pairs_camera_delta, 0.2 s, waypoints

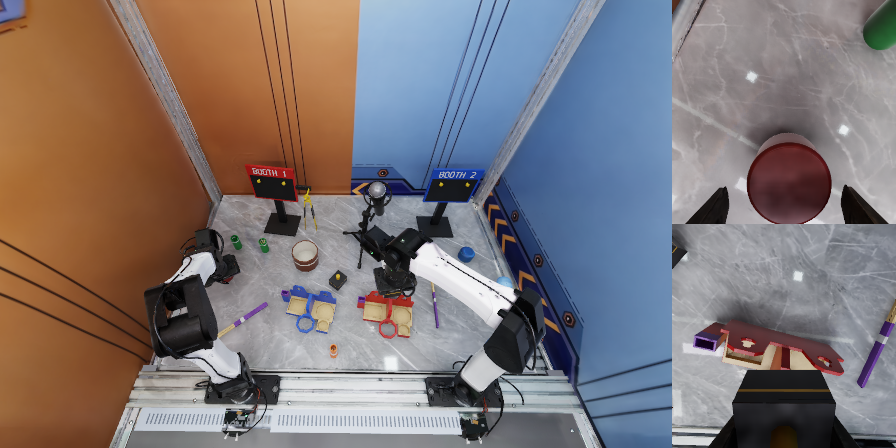R 160 183 792, 8 53 85, 98 -17 1, 51. L -387 171 950, -18 32 93, 87 -38 30, 72. Camera 892, -1 -63 -78

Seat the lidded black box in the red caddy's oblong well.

R: position x=-17 y=+2 z=-19 rotation rx=+5.0 ry=+5.0 rz=+5.5 grip=-7 | L: position x=+0 y=+0 z=+0 grip=-1
